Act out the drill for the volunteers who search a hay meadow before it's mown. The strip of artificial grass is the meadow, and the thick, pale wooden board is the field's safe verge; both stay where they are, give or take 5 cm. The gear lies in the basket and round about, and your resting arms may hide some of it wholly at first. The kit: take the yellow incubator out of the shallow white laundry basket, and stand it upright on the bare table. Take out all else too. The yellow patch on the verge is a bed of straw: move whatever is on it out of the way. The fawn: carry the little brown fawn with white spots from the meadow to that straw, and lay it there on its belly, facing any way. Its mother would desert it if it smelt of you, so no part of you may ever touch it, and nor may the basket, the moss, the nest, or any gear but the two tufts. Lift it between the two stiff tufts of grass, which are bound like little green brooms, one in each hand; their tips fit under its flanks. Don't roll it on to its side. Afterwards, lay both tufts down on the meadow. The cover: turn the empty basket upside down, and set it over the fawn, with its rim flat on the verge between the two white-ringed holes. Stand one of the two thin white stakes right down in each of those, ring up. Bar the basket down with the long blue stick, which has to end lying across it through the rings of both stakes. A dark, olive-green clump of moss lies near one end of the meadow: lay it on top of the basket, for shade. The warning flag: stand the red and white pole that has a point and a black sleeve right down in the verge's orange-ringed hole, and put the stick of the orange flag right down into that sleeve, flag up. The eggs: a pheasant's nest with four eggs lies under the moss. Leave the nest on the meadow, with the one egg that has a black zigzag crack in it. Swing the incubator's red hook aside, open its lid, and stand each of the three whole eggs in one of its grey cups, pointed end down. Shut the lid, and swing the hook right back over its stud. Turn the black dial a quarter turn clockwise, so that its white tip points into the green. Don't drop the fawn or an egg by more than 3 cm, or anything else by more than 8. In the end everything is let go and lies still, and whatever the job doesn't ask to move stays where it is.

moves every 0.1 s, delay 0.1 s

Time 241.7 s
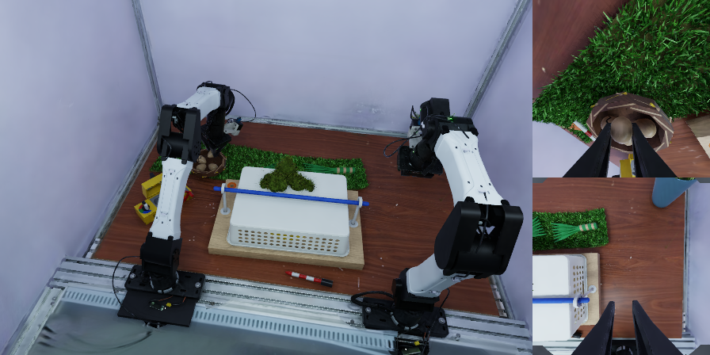C545 R604669421505590543599501486026 L463708482483598507571517432027

L487443477528474506500
L486452481534472505500
L485461485536470504500
L484469487538469502500
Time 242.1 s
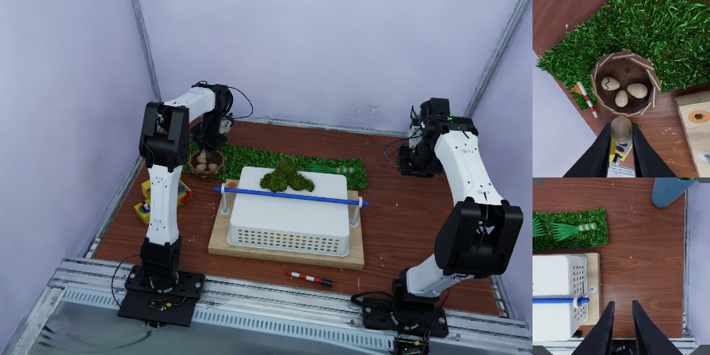C545 R604669421505590543599501486026 L459697469474594521583533454027

L484472489540469501500
L484472489542470499500
L484471490543471498500
L484471491545472496500
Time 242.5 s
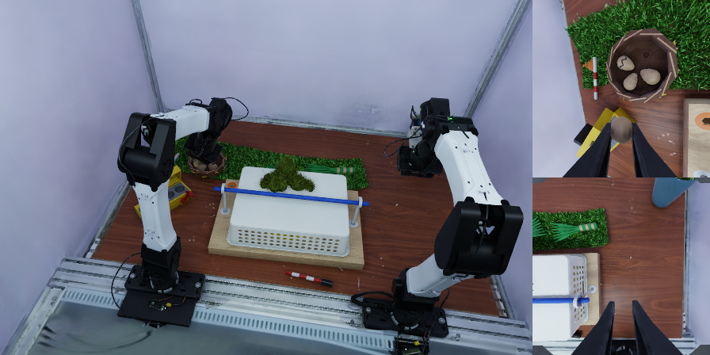C545 R604669421505590543599501486026 L455696458464585539589543487027

L484472491545472494500
L484476489546474493500
L484479489546475491500
L484486488547476490500
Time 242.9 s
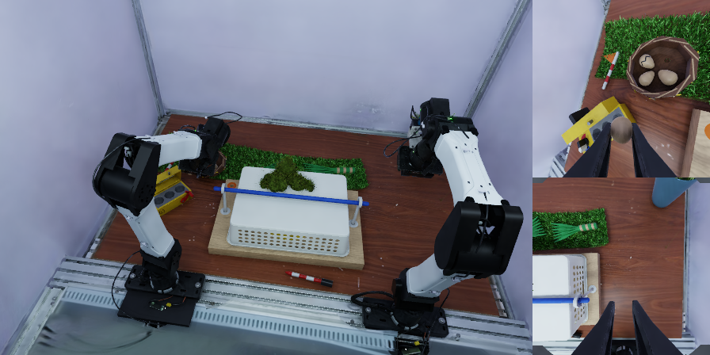C545 R604669421505590543599501486026 L450696449457570557590538520027

L484490488547477488500
L487494491544480488500
L488495495541483488500
L493493504533487491500
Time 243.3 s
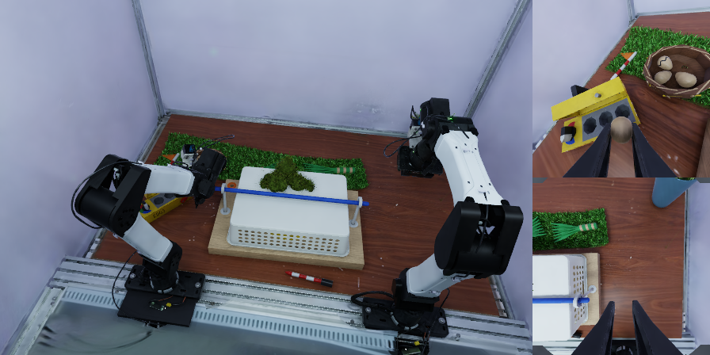C545 R604669421505590543599501486026 L446704441452554569588522543027

L496493510526491493500
L500491515520493494500
L500494513515495496500
L499490510513495497500
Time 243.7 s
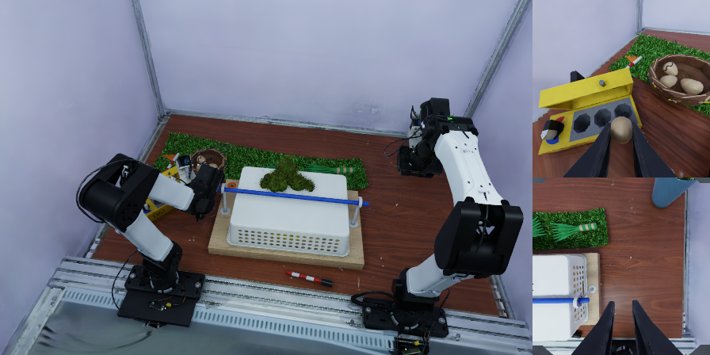C545 R604669421505590543599501486026 L445708442451547573586512549027

L499487508511496498500
L499485507510496498500
L498486506509496499500
L497487505507496499500
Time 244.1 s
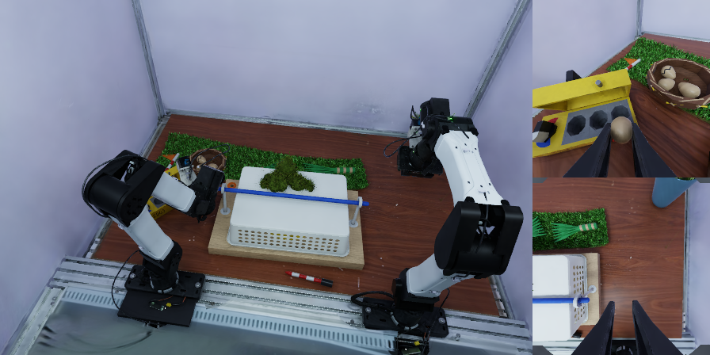C545 R604669421505590543599501486026 L446708443452545575586509550027

L497488504507496500500
L497490503505497500500
L498492502504497500500
L499494502503498500500
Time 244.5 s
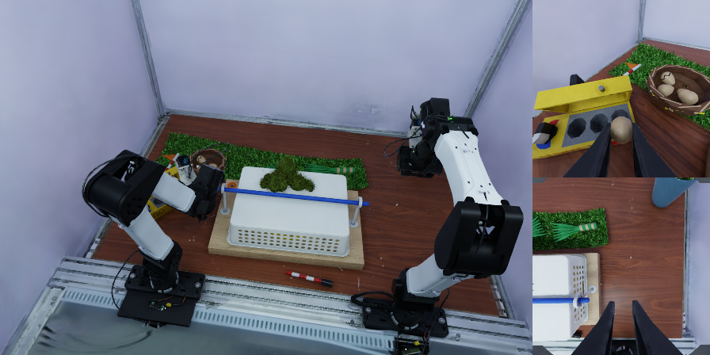C545 R604669421505590543599501486026 L445706443450542576585507553027

L500496501
L501497502
L502498502
L502498501
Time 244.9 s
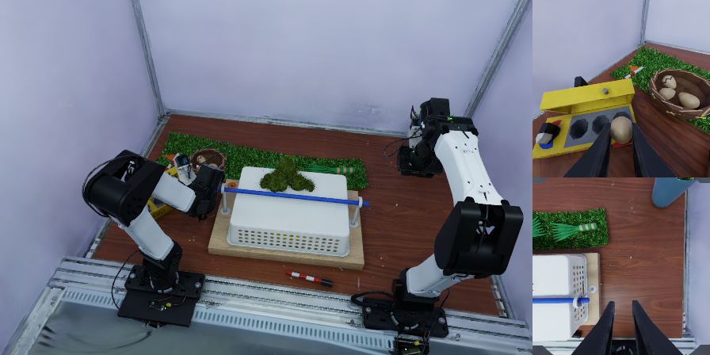C545 R604669421505590543599501486026 L444705444448541575584506554027

L502499501
L502499501
L502499501
hold
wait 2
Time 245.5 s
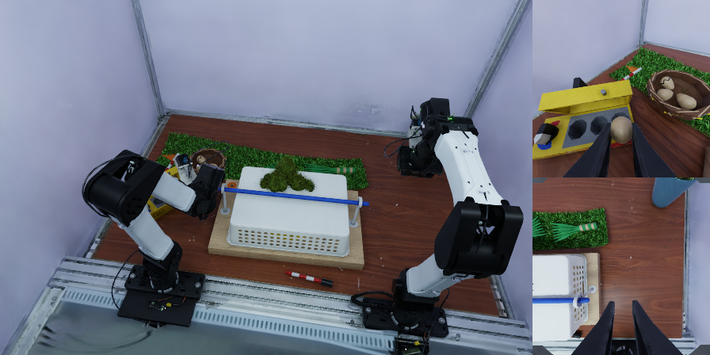C545 R604669421505590543599501486026 L445705444449540576584505554027

hold
L497503502
L494505505499501500500
L492507508
L492510509499503500500
L494513508498504500500
L495514507498505500500
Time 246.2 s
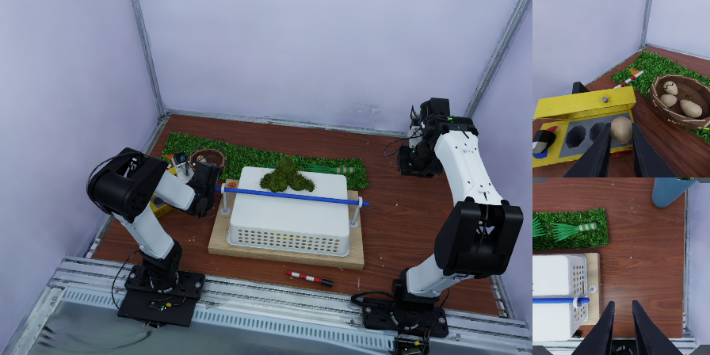C545 R604669421505590543599501486026 L442706447448539576583504555027

L498512505498504501500
L499512503498504501500
L500512502498504500500
L499512501498503500500
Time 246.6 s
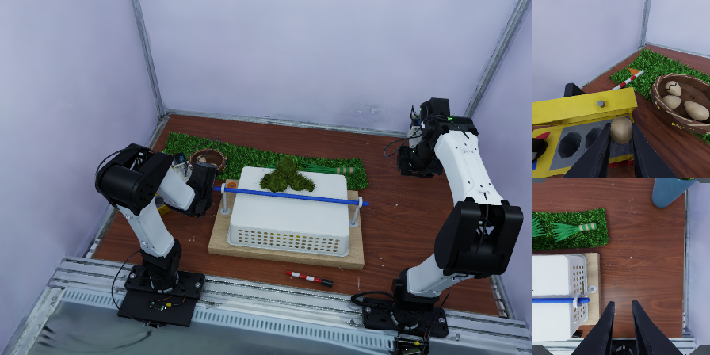C545 R604669421505590543599501486026 L441707449449539576584504554027

L498514500498503500500
L498515500498503501500
L498514499497503501500
L499510498498503500500
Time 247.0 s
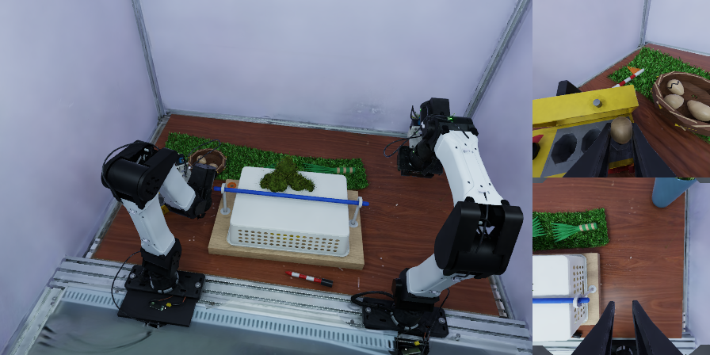C545 R604669421505590543599501486026 L441710449449540576584505554027

L500506498498503500500
L500507497498503500500
L499507497497502500500
L499507497497502501500
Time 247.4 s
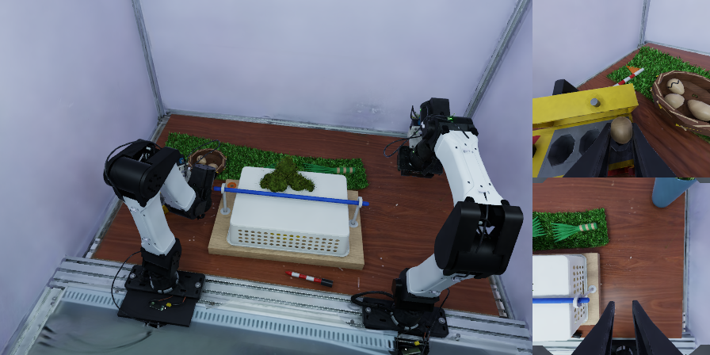C545 R604669421505590543599501486026 L441710449450540577584504553027

L499506497498502501500
L500505498
L500504499
L500504499
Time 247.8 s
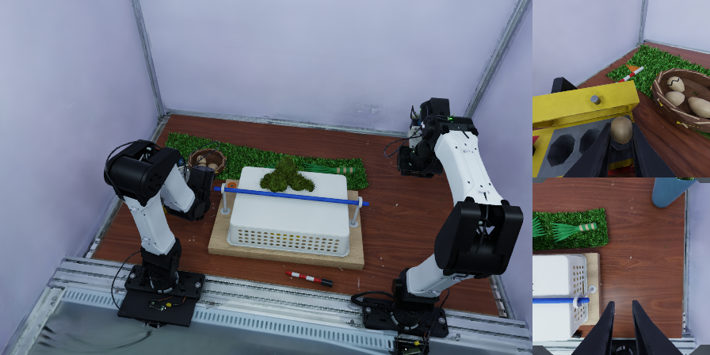C545 R604669421505590543599501486026 L441711449451540578585504552027

L499503498
L499502498
L499502498
L499502498
L499502498
L499502498
L499502498
L499502498
L499502498498500500514
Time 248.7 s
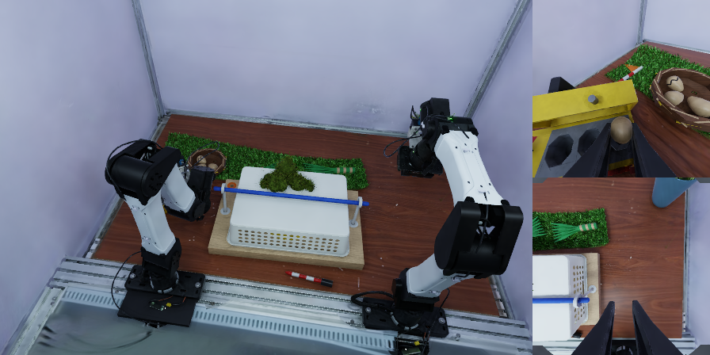C545 R604669421505590543599501486026 L441711449451540578586504552027

L499502498498500500514
L499501499499500500510
L501498501
L501498501
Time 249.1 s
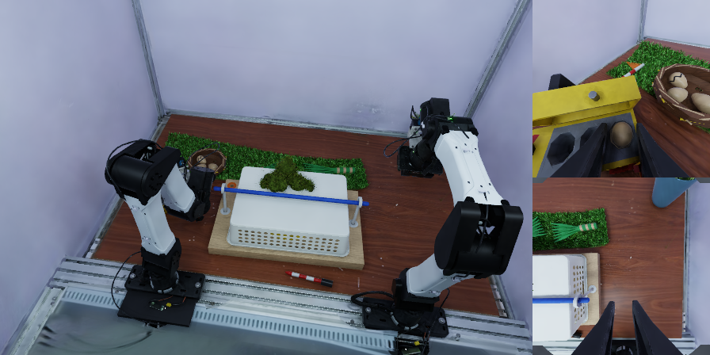C545 R604669421505590543599501486026 L441712448451541577585506552040

L501498501
L505492495
L510487489
L514478483
L515473480500499500500
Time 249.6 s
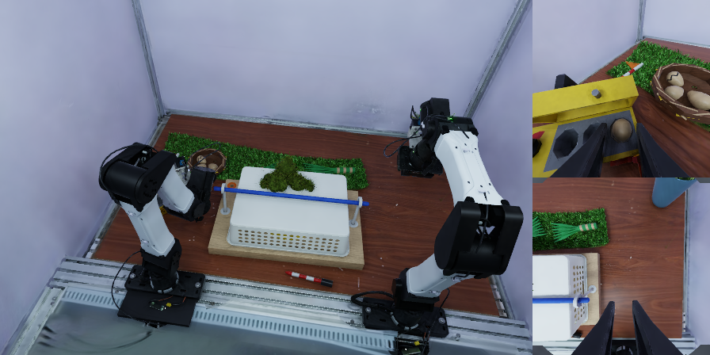C545 R604669421505590543599501486026 L444709446453542578587506549040

L502461491494500501500
L490450503489502502500
L480442516483506503500
L480445521477513505500
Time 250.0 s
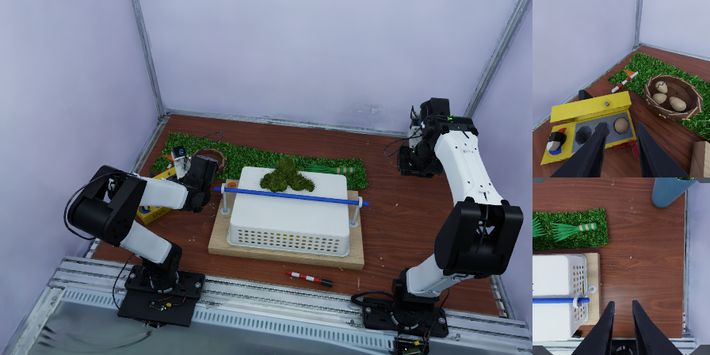C545 R604669421505590543599501486026 L442692446453544576587505550040

L487458525469522505500
L496469528464530505500
L507487529462536503500
L515500528462539501500
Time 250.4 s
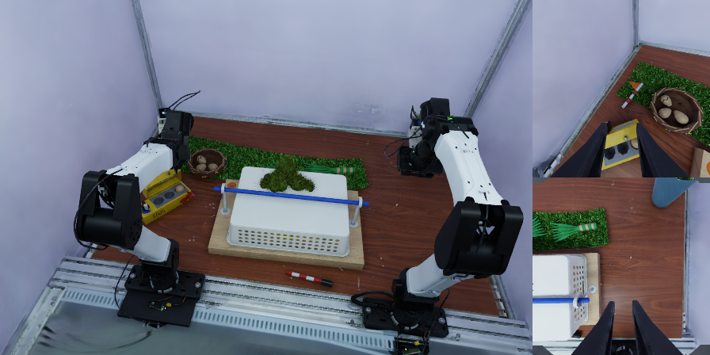C545 R604669421505590543599501486026 L434677456463564568593521532040

L520509525464542499500
L521510525467542497500
L525517524472543495500
L530525524474543493500
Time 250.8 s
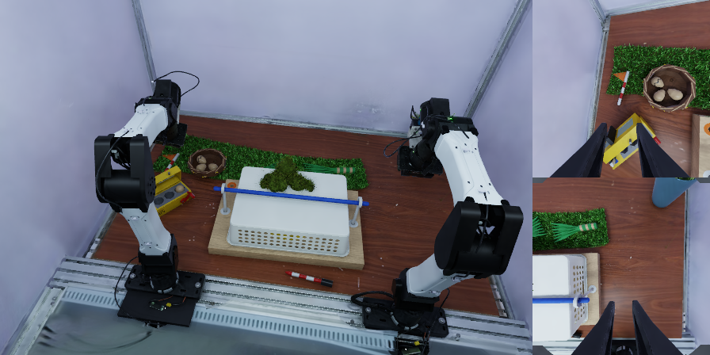C545 R604669421505590543599501486026 L436680465485586549597523489040

L536542518478540492500
L540552515482536491500
L540555511487531491500
L539552513492527491500
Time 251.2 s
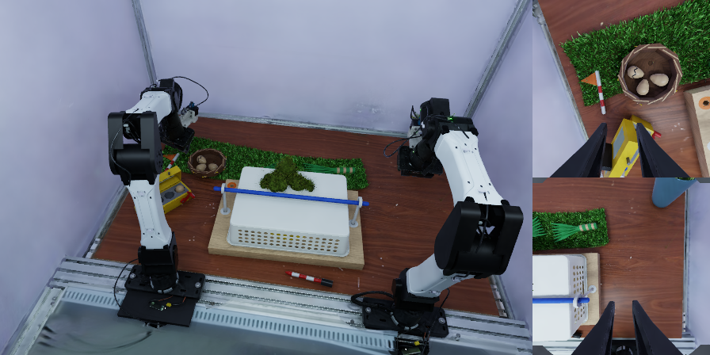C545 R604669421505590543599501486026 L444697469505596527588509453040

L534537515497521492500
L527526516500515493500
L518513514503510495500
L513505513504506496500
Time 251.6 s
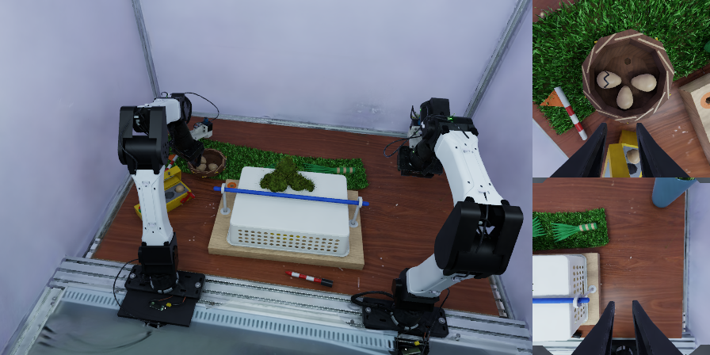C545 R604669421505590543599501486026 L451707470513597518580500440040

L510501511504504497500
L510501510503503497500
L509501509503503497500
L509501509503503497500
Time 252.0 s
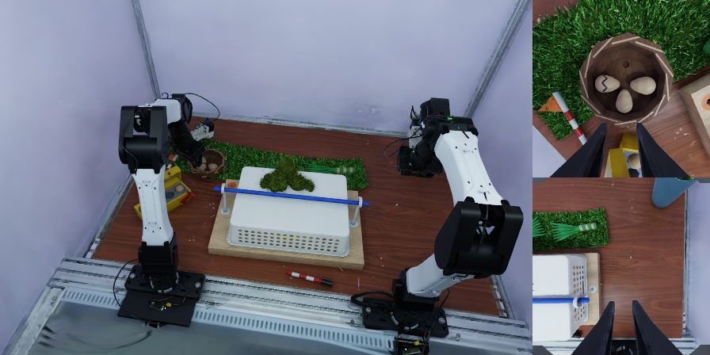C545 R604669421505590543599501486026 L451707470515597519579500439040

L508501508503502497500
L505501506
L503500504
L501500503
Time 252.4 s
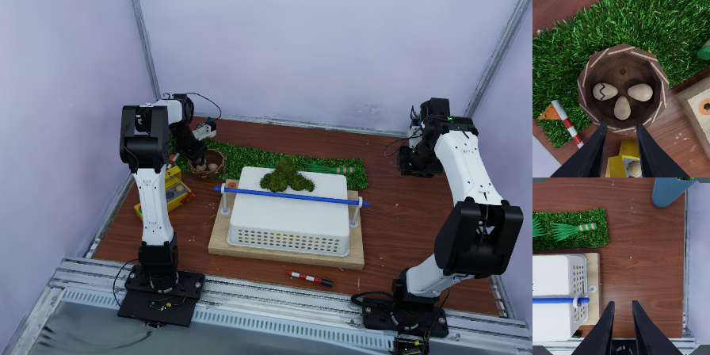C545 R604669421505590543599501486026 L453708472517596521578500437040

hold
hold
hold
hold
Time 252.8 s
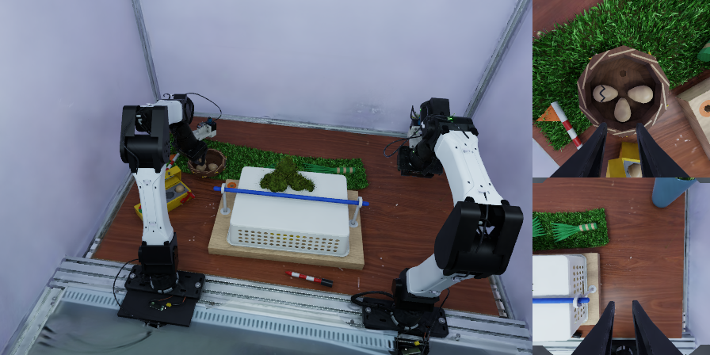C545 R604669421505590543599501486026 L453708473518596522578500437040

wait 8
L500507500
L501512501
L501516501
L501519499
L500519497
L500518497
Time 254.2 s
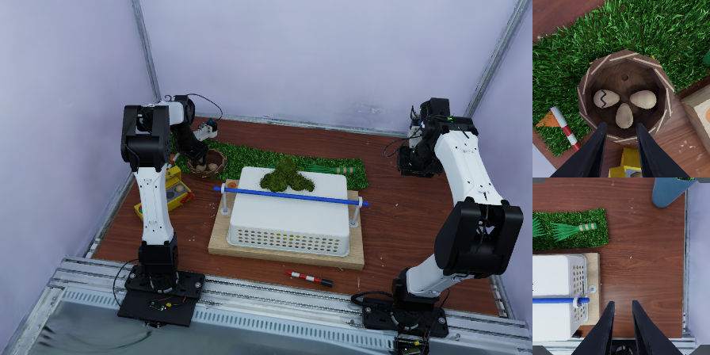C545 R604669421505590543599501486026 L454711474518596523577501437040

L500516497
L500516497
L500517496
L500515496
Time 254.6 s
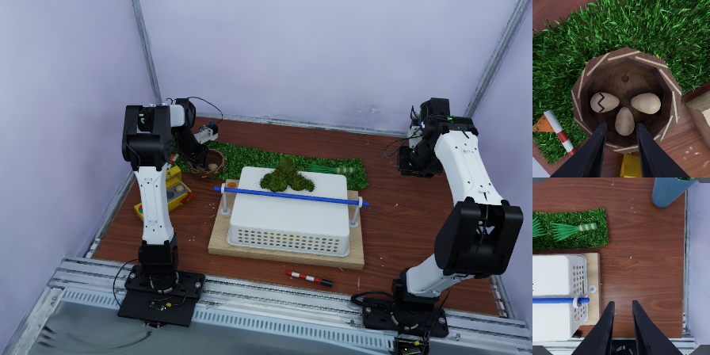C545 R604669421505590543599501486026 L454713475518596523577501437040

L500513495
L500510495
L499508495
L499508494
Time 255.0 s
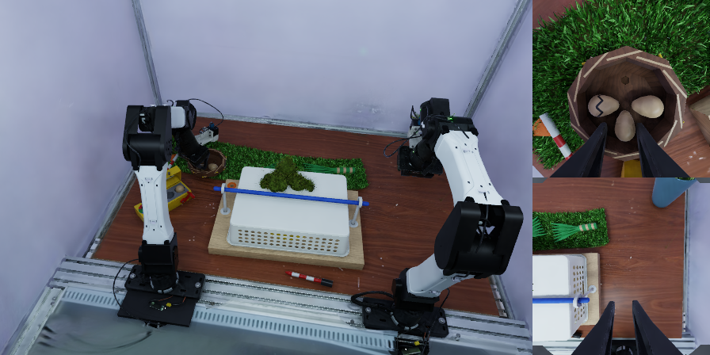C545 R604669421505590543599501486026 L454714475518596523577501437040

L499508494
L499507495
L499504497
L499503498
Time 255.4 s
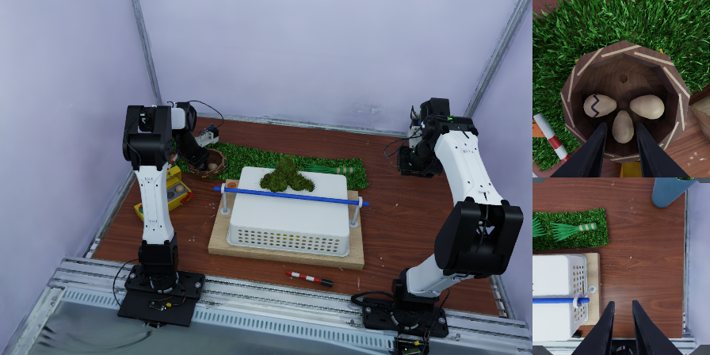C545 R604669421505590543599501486026 L454716474518596523577501437040

L499503498
L499502497
L499502497
L499502497
L499502497
L499502497
L499502497
L499501498
L499501498
L499501498
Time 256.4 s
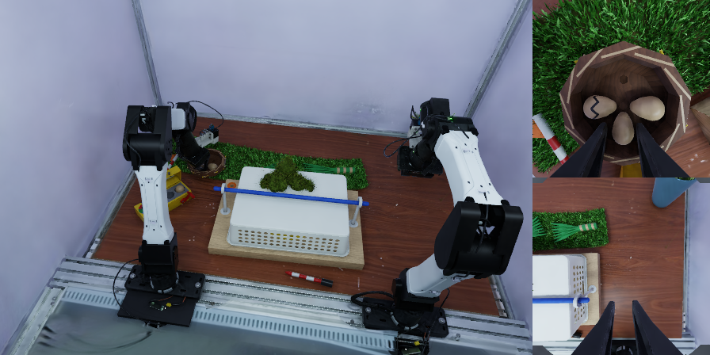C545 R604669421505590543599501486026 L454716474518596523578501437040

hold
L499501499499500501480
L499501499499500501480
L499500500500500501489
L499499501500500501495
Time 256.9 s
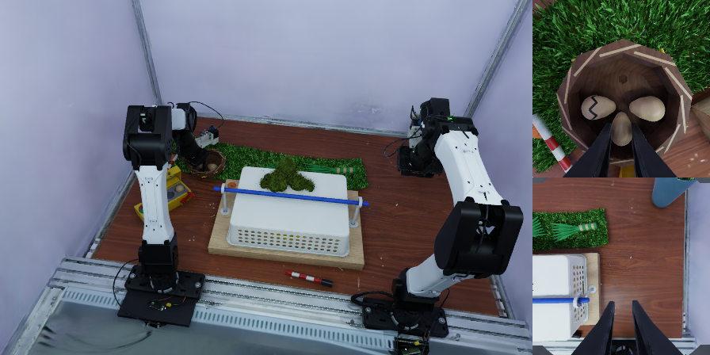C545 R604669421505590543599501486026 L454716474518596522578500437027

L500499501500500501495
L500499501500500500494
L500489501500500500504
L500480501
L500467500
L501455503
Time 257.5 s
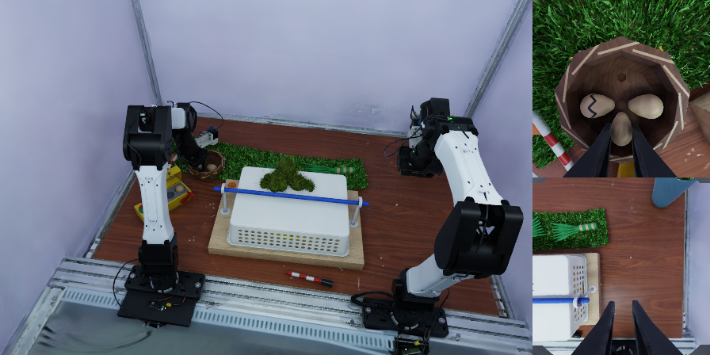C545 R604669421505590543599501486026 L454715471516597517578498437027

L500442498504501499500
L500433492506501499500
L497428479507501499500
L494429471507501499500
